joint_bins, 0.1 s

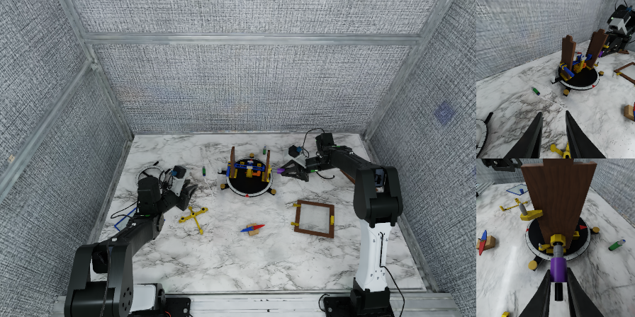R joints 4 128 95 -37 -59 -67, 463 -125 89, 11 86 -49, 99 -13 -1, 22. L joints 2 79 30 23 34 16, 367 221 139, 76 -54 -37, -58 -82 0, 34. Camera -119 60 885, 63 0 -78, -1 -100 0

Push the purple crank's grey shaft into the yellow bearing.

128 128 128 128 129 128 25 128 128 128 128 128 128 92
